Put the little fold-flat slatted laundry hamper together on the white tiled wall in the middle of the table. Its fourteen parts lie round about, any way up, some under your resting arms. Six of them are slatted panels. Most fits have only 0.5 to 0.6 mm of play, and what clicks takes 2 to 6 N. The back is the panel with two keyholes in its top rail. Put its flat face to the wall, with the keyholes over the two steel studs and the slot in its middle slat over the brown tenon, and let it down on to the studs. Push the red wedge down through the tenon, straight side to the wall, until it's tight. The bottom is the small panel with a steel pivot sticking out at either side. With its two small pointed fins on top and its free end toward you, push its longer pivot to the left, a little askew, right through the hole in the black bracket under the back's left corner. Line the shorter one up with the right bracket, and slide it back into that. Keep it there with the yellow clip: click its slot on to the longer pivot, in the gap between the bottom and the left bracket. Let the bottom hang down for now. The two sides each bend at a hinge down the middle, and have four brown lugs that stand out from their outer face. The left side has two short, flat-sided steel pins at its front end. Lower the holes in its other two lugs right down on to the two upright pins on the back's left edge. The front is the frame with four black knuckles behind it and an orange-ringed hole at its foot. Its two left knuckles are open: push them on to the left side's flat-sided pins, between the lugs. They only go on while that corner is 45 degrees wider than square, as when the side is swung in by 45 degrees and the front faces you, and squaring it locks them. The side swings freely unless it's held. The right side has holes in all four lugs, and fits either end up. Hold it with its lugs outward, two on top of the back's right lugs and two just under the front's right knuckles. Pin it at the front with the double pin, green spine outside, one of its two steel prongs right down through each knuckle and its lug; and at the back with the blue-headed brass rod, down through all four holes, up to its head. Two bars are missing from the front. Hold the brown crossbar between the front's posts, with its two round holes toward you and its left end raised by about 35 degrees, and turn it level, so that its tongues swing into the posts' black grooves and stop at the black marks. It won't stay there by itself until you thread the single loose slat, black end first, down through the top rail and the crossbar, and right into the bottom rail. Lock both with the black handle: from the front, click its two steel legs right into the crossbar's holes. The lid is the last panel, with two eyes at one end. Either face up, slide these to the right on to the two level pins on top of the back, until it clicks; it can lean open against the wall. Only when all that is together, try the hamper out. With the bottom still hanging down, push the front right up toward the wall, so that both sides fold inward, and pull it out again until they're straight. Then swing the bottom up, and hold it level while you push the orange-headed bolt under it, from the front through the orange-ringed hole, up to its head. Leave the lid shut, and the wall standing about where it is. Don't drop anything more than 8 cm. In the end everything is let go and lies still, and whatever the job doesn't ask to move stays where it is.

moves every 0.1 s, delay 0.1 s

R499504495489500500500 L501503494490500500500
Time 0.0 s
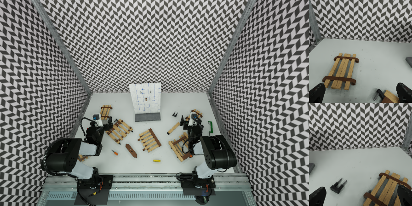C551 R562691377503510599600502497093 L409694375494515599600496507092

R499508489479500499500 L501507487479500500500
R498487484480500500500 L503485482481500499500
R498472482483500501500 L504470480485500498500
R496474474482500502500 L506473472484500497500
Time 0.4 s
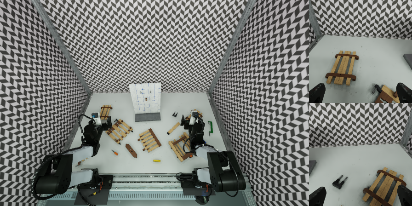C551 R562682374503518598600502497093 L410684371495522597600496506092

R494479466480499502500 L508480466481500497500
R493485458478499502500 L509483458479500496500
R494487452476500503500 L510483452478499496500
R494489446474500503500 L509486445476499496500
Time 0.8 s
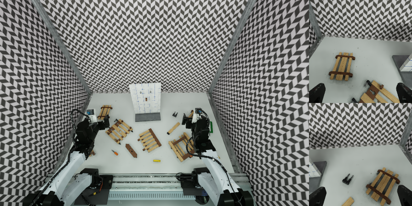C551 R559668364500528596600504499093 L413670361498531595600493505092

R495491441472501503500 L509489440474499496500
R496495436469501502500 L506494436470498497500
R498498432466501501500 L505495432468498498500
R502498428464502498500 L501495431467497501500
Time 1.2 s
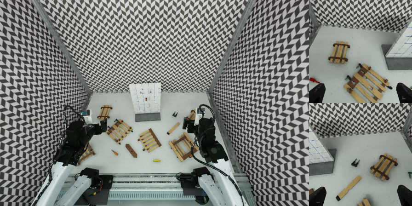C551 R556657347495547588600508501093 L419658345503548588599489503092

R505497426463502496500 L496495429466497504500
R508494430465502493500 L492492435468497507500
R512491435467502492500 L489488441470497510500
R509486454478500493500 L493485460480499508500
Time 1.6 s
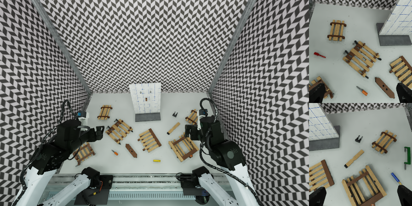C551 R554649330493570571600507502093 L422649327506569572600491500092

R505482473489499496500 L496482477489500506500
R504491484494500497500 L493492487495499504500
R505496490497501497500 L492497492497498503500
R505500493498502497500 L492501494498498503500
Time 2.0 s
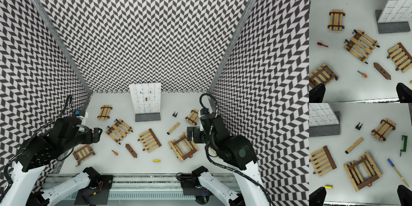C551 R553645324494577564600505504093 L423645322505575566600495498092

R505499496 L494500496499498502500
R505498498 L495498497
R505497499 L495497498
R504497499 L496497499
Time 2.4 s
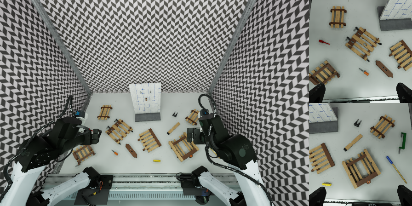C551 R554645323495578563600503503093 L422645321504576565600496499092

R503498499 L497499500
hold
hold
hold
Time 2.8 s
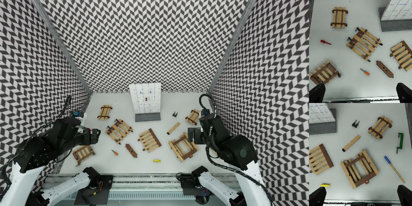C551 R555645323497577563600503502093 L421645321503576565600496500092

hold
L507507507492491494460
L514513513485483487460
L521524532475472483460
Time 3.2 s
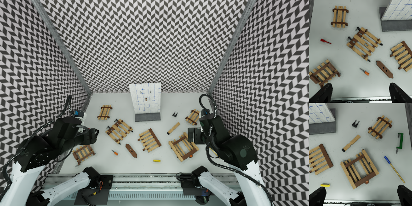C551 R555645323497577563600503502093 L422645323501578562600493507053

L526533544468464479479
L524544555468461480489
L522551558470461480500
L517558556476465483500
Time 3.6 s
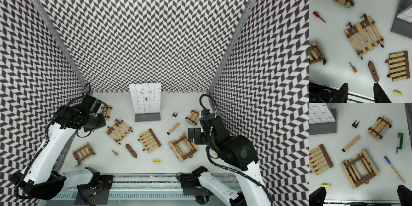C551 R555645323497577564600503502093 L428660342493596529588492547032

L513555555483469485500
L511560552489475487500
L509566550492479489500
L507571540495485492500
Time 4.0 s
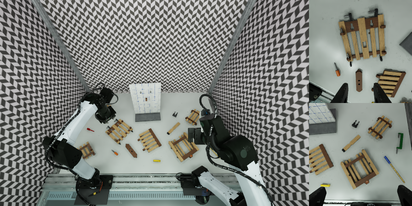C551 R555645323497577564600503502093 L430680359496599511570495572032

L506576530495489494500
L505570517496493495500
L503561510496495496500
L501547500496497497500
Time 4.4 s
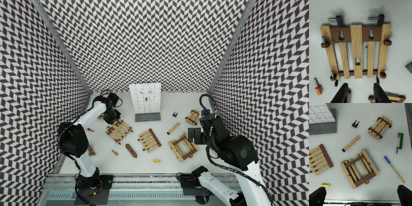C551 R555645323497577564600503502093 L430703366498600504563498577032

L500537492494498498500
L500524490494499498500
L500515492495499498500
L501509494496499498500
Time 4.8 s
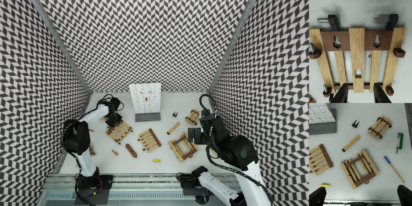C551 R555645323497577564600503502093 L430710365497600502563500578032

L501508492496499498500
L500508491495499498500
L500508491495499498500
L500507492496499498500
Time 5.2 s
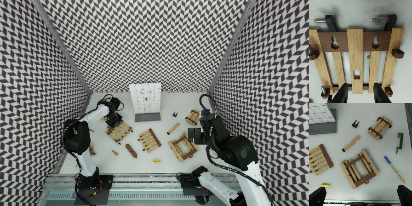C551 R555645323497577564600503502093 L430711365498600502562500578032

L500505493496499499500
L500503495
L500501497
hold
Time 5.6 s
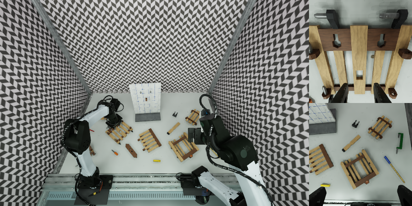C551 R555645323497577564600503502093 L430712364499600499562501579032

hold
hold
hold
hold
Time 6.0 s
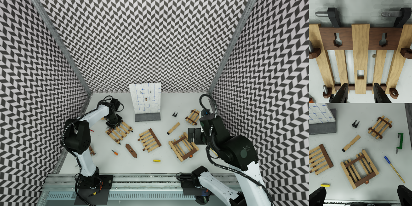C551 R555645323497577564600503502093 L430712363499600498562502579032

hold
L501505501
L501510501
L502514501501501500500
L502515501
L503513503
L503511504
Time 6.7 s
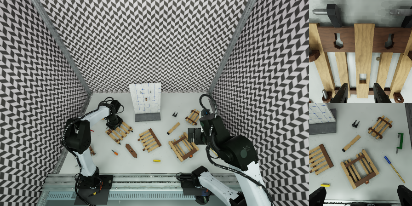C551 R555645323497577564600503502093 L430716362499600497562503579032

L503511504
L503512503
L503511503
L503508503
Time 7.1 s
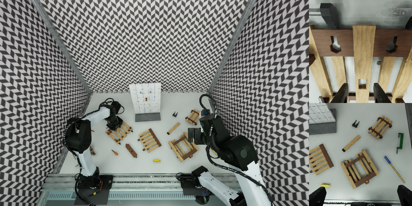C551 R555645323497577564600503502093 L430719362499600497562502579032

L503505503
L503503503
L503503502
L503503502
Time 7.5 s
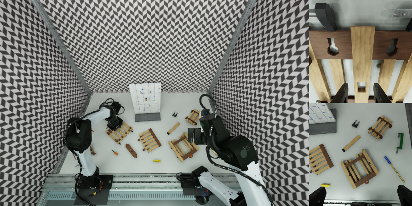C551 R555645323497577564600503502093 L430719363499600498562502579032

L502503501
L501502501
hold
hold
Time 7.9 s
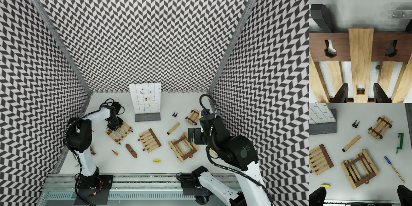C551 R555645323497577564600503502093 L430720363500600499562501579032

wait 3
L500503500
L500506499
L500507499
L500508500501501500500
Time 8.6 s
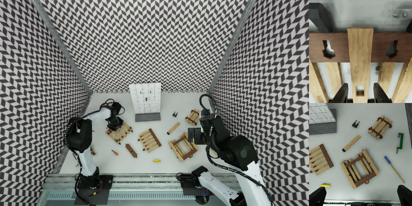C551 R555645323497577564600503502093 L430722363499600498562502579032

L500507501
L499506502
L500503502
L500501503
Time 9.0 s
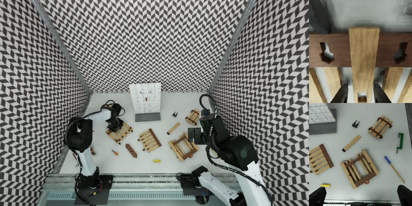C551 R555645323497577564600503502093 L430724363500600499562501579032

L500500502
hold
hold
hold
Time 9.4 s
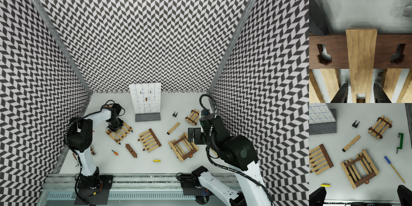C551 R555645323497577564600503502093 L431724363500600500562500579032

L499500500500501501468
L499500500500501501468
L499500500500500501477
L499500500500500501477
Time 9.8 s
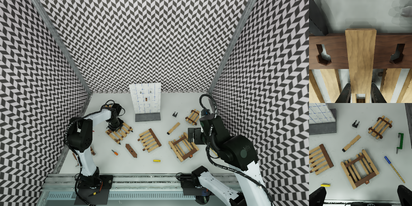C551 R555645323497577564600503502093 L430724363500600499562501578024

L499500500500500501477
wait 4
L497488494497500501490
L496476488494500502490
L498459495499502502490
L502445506506503501490
L513424526529511504490
L521406540549519507490
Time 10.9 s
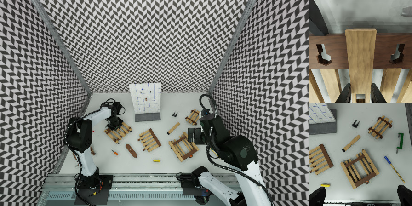C551 R555645323497577564600503502093 L430715363495600500566503575024

L528398546563524510490
L529400549568524512490
L525406546568518514490
L524405543567514516490
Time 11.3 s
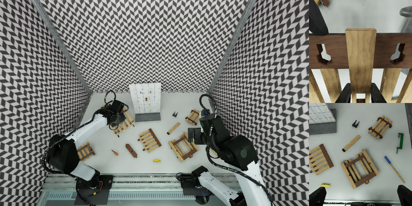C551 R555645323497577564600503502093 L441691371492582556586477546024

L525400533566508515490
L525391525566503514490
L526394513560498511490
L525400502555494510490
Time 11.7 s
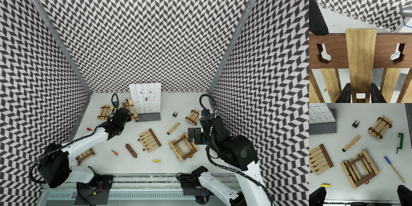C551 R555645323497577564600503502093 L451675376490542590596480519024

L536422495545494509490
L548447492536495510490
L562480502523499511490
L570499512514504511490
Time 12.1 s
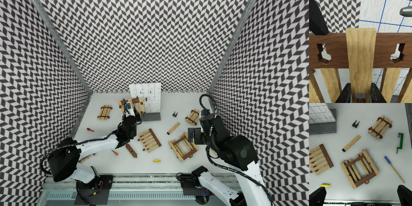C551 R555645323497577564600503502093 L470668374489510599599496512024

L553493530510503504490
L536482542509502497490
L516470541509501492490
L505467539509502491490
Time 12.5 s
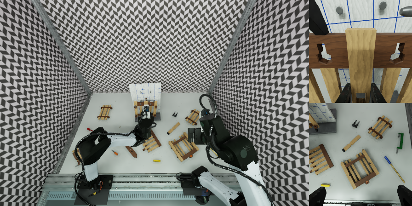C551 R555645323497577564600503502093 L485675384488508599599508511024

L502471525508503491490
L504474514507504492490
L506476507506505492490
L507475506506505492490
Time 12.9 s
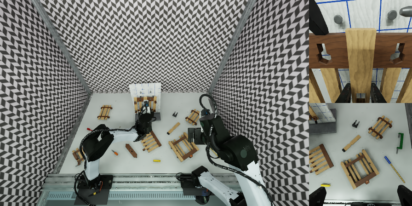C551 R555645323497577564600503502093 L483674389487507599599508512024

L507475506506505492490
L506475506507504492490
L504477505506503493490
L501482504505502494490
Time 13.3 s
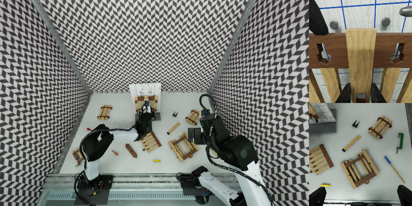C551 R555645323497577564600503502093 L485671390490504599599504509024

L499488502503501496490
L499492501502500498490
L499494499
L499495499
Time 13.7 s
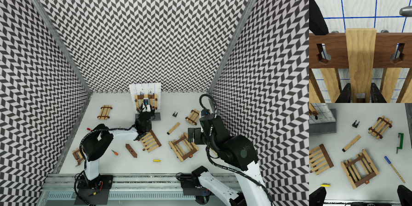C551 R555645323497577564600503502093 L486669391491502600600501509024

L499496499
L499497499
L499497499
L499497499
L499497499
L499497499
L499497499
L499498499
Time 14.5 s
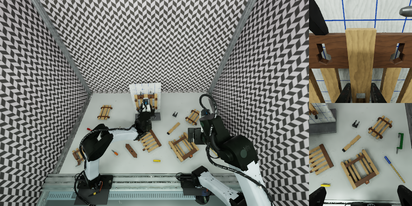C551 R555645323497577564600503502093 L485668390491502600600501509024

hold
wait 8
L500501503
L500501506
L500500509
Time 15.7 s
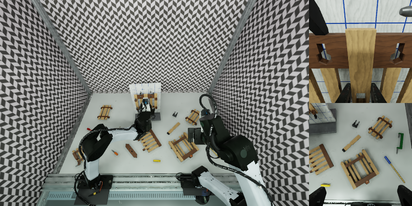C551 R555645323497577564600503502093 L485668390491502600600500509024

L499501511
L498504513
L500508511
L502510508
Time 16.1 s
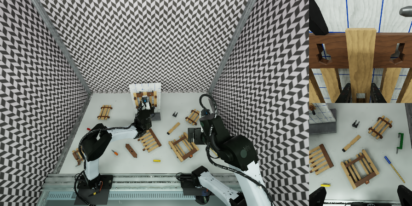C551 R555645323497577564600503502093 L484665393490500599599498510024

L504512505498502502490
L504514505498502502490
L504513505498502502490
L503513505498502502490
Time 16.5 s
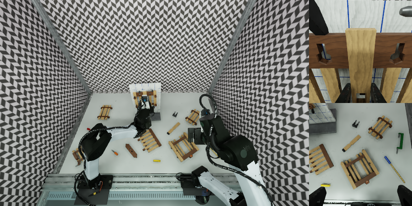C551 R555645323497577564600503502093 L484664393490500600600498510024

L503513504498501502490
L503512503
L502509502
L501504501
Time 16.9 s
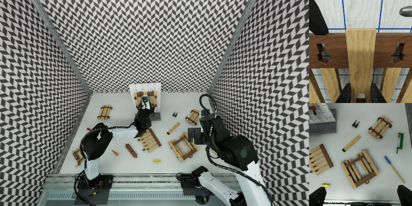C551 R555645323497577564600503502093 L485668394491502600600501509024

hold
L499498500
L499498500
L499498500
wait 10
L500499501
L500499503
L500499504
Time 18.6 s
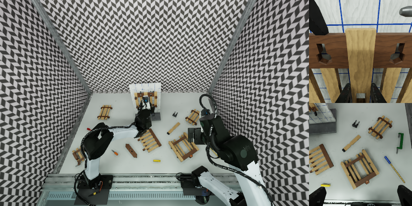C551 R555645323497577564600503502093 L485667394491502600600501509024

L500501505
L500503505
L501505505
L502505505
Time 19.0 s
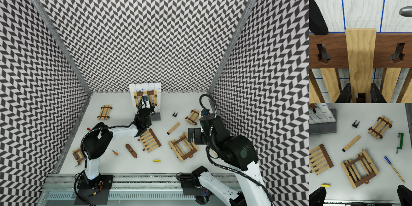C551 R555645323497577564600503502093 L485666395491501600600499509024

L502504507
L502504508
L502503509
L501503509
L502503509
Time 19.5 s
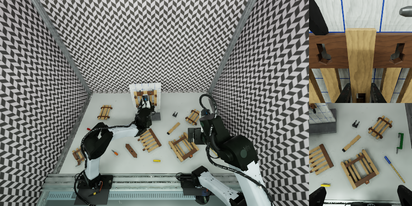C551 R555645323497577564600503502093 L485666395490502599599500510024

L502503508
L502503508
L501503509
L501503509
L501503508
L501503508
L502503508
L502503508
L502503508
L502503508
L502503508
L503504504
L504505499501503500490
L504505499501503500490
L504506496501503500490
L504507493501503499490
L504507491501503500490
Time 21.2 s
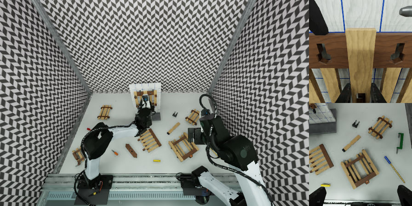C551 R555645323497577564600503502093 L485665395490501599599499510024

L504509489500503501490
L504510488499503502490
L504508486499502502490
L505506487499502502490
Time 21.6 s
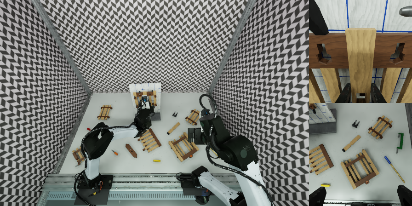C551 R555645323497577564600503502093 L484667394490500600599498510024

L504504489
L502503492
L500503493
L500503493
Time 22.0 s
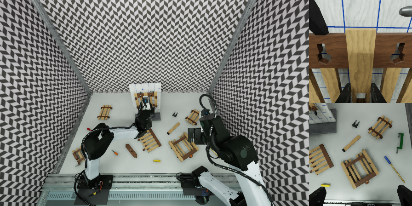C551 R555645323497577564600503502093 L485667393491500600600498509024

L501502494
L501497495
L500494497
L498494498
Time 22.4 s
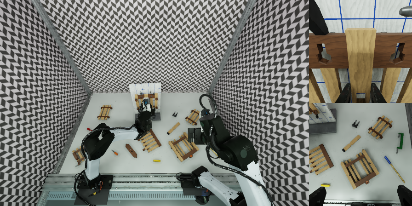C551 R555645323497577564600503502093 L486669392492501600600500508024

L498495499
L499498500
hold
L500502501
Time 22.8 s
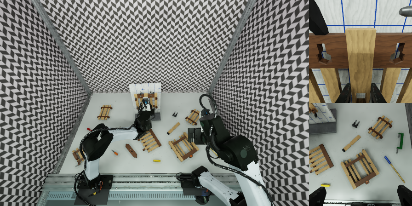C551 R555645323497577564600503502093 L486667391492500600600500508024

L500502501
L500502501
L500502501
L500502501
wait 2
L500502501
L499502503
L498503506
L499503508
L499503510
L498504511
L500503510
L503503508
L505504506
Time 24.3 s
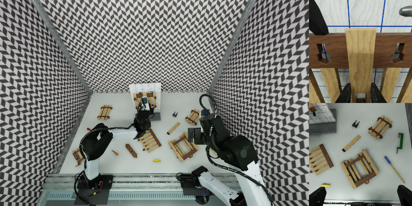C551 R555645323497577564600503502093 L484667393491500600600499509024

L505504506
L505504506
L504505505
L503506504
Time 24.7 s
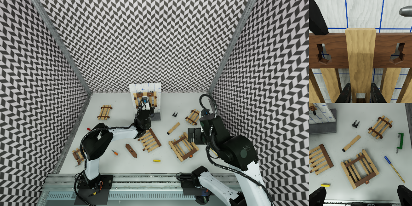C551 R555645323497577564600503502093 L485667394491500600600499509024

L501505502
L501502501
hold
hold
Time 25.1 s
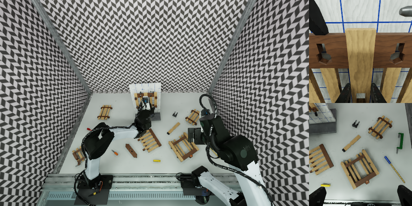C551 R555645323497577564600503502093 L485669394492501600600500508024

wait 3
L500499501
L500499503
L499499504
L499500505
L500502505
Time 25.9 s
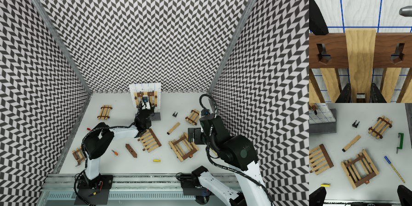C551 R555645323497577564600503502093 L485667395492500600600499508024

L501502504
L501501504
L500501504
L500500505
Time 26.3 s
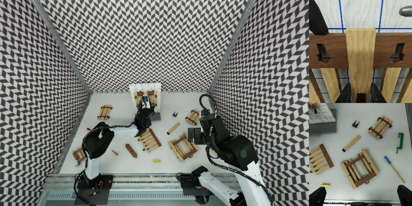C551 R555645323497577564600503502093 L485667396492500600600500508024

L500500505
L500501503
hold
hold
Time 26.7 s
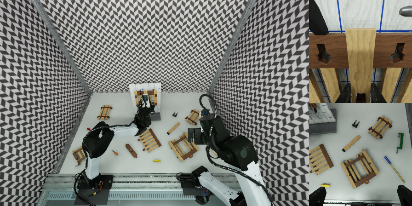C551 R555645323497577564600503502093 L485667398492500600600500508024

hold
L499500503
L499499506
L498499508
L498499509499499500490
L498499509
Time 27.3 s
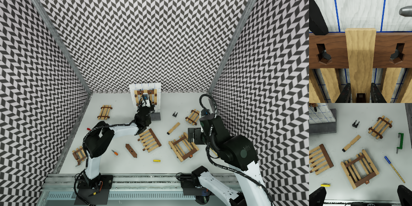C551 R555645323497577564600503502093 L485667399492501600600501508024

L497499509
L498499506
L498499503
L498499502
